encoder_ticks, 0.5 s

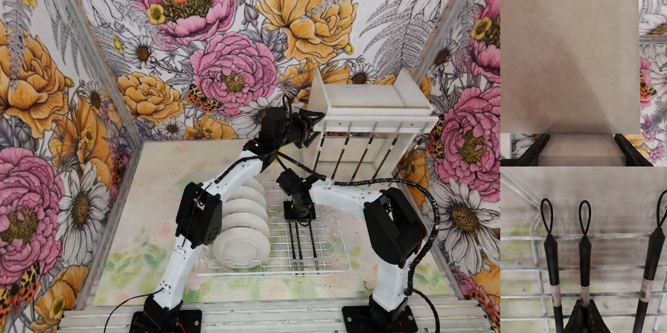R joints 35 109 75 -49 5 35, 314 -105 40, 15 -1 -99, -1 -100 0, 6. L joints -38 133 125 8 27 -90, 492 -166 333, 44 -90 -1, 1 -1 100, 59. Camera -137 63 868, 65 -1 -76, -2 -100 -1
2446,3289,2902,1493,2102,2448,6,1619,3567,3472,2135,2352,1020,59

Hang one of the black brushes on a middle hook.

2429,3223,3010,1336,2114,2423,0,1619,3567,3472,2135,2352,1020,47
